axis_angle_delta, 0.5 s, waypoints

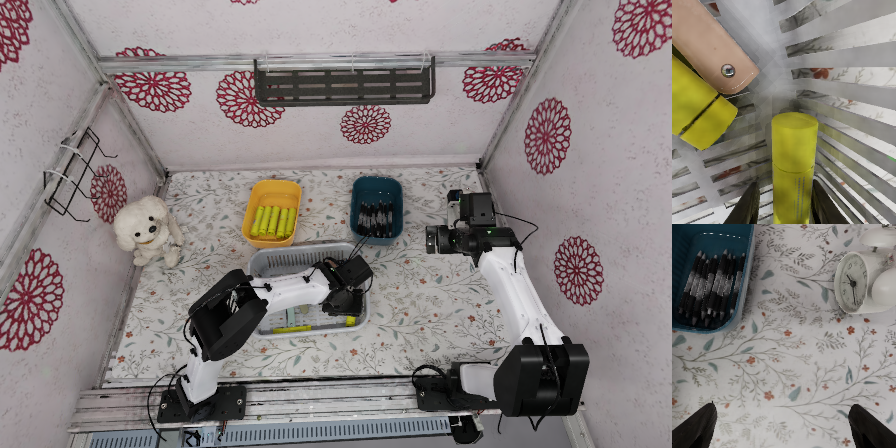R 339 -306 194, 56 0 -83, 1 -100 1, 91. L 222 -57 20, 6 -25 -97, -18 -95 24, 35. Camera -113 1 951, 55 -3 -83, -4 -100 1

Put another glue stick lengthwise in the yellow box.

right position: 0.0 0.0 0.0; gripper: 9.2
left position: 0.1 -0.2 -0.5; rotation: -0.37 -0.89 -0.26 0.3; gripper: 3.3
